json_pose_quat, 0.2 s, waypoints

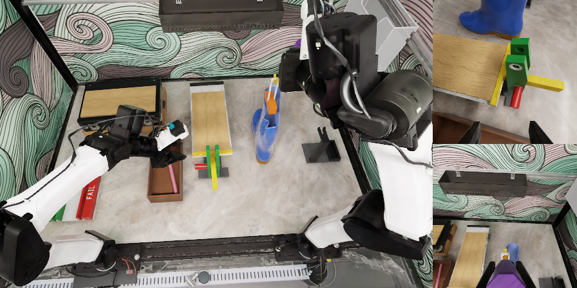R 270 -193 523, 93 3 -36, 4 -100 2, 20. L 266 70 190, 24 -73 -64, -96 -27 -5, 45. Camera -124 -23 853, 52 -2 -85, -5 -100 -1
{"right": {"position": [0.270, -0.193, 0.523], "rotation": [0.003, -0.825, -0.024, -0.565], "gripper": 0.020}, "left": {"position": [0.266, 0.070, 0.190], "rotation": [0.236, 0.716, -0.556, 0.349], "gripper": 0.045}}

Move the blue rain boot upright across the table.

{"right": {"position": [0.277, -0.201, 0.532], "rotation": [-0.039, -0.808, 0.041, -0.586], "gripper": 0.000}, "left": {"position": [0.256, 0.092, 0.155], "rotation": [0.350, 0.624, -0.600, 0.359], "gripper": 0.030}}
